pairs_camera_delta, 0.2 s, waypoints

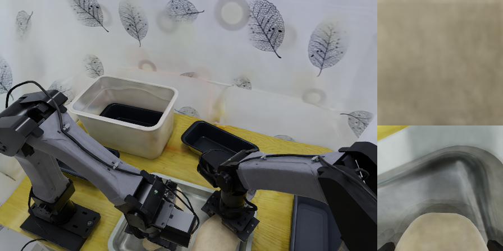R 105 269 673, 2 73 68, 76 44 -48, 85. L -81 280 658, 2 55 84, 94 28 -20, 86. Camera 692, 0 -71 -70

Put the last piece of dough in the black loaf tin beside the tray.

R: position x=+16 y=-44 z=-37 rotation rx=+0.8 ry=-0.6 rz=+0.3 grip=-1 | L: position x=+22 y=-64 z=-36 rotation rx=-1.3 ry=+9.4 rz=+6.4 grip=-1
